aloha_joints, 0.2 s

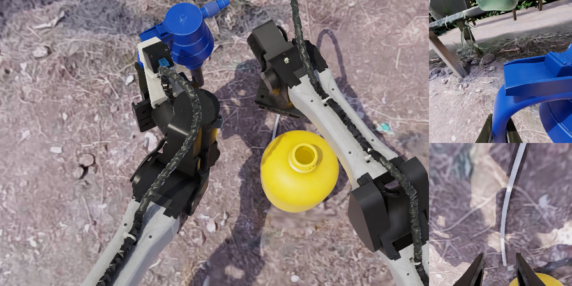R joints 28 148 133 -71 -2 45, 447 -12 53, 4 6 -100, -29 -95 -7, 37. L joints -24 91 62 6 -54 -4, 444 207 296, 82 52 -23, 46 -85 -25, 14. Camera 190 27 929, 20 11 -97, 0 -99 -11
[-0.425, 1.587, 1.079, 0.102, -0.947, -0.073, 0.15, 0.496, 2.580, 2.313, -1.239, -0.032, 0.792, 0.40]

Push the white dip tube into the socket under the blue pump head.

[-0.426, 1.576, 0.968, 0.310, -0.951, -0.067, 0.00, 0.490, 2.611, 2.327, -1.238, -0.052, 0.787, 0.34]
